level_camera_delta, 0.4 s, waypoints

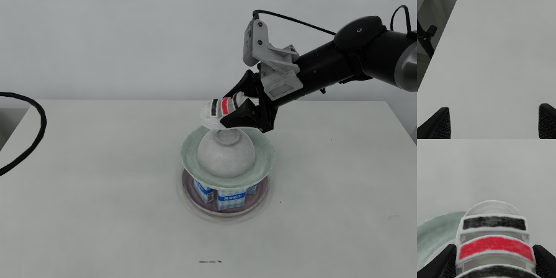R 40 334 412, -76 62 17, 11 -14 98, 51. L -339 315 245, -19 71 68, 96 -1 28, 60. Camera 527, 0 70 71, 100 0 0

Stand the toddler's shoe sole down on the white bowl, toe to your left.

R488494493493499512477 L501500499500500500501
